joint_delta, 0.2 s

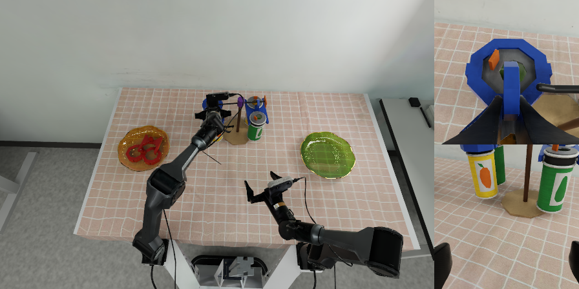R joints 68 71 -17 64 -48 -37, 243 -99 167, 87 36 -34, 38 -92 0, 101. L joints -29 119 -107 38 44 -56, 536 91 211, 76 6 -65, 10 -99 3, 9. Camera -91 41 1034, 49 3 -87, 3 -100 -1

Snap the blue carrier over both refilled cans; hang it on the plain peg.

R500500500500500500501 L497507499521510494491
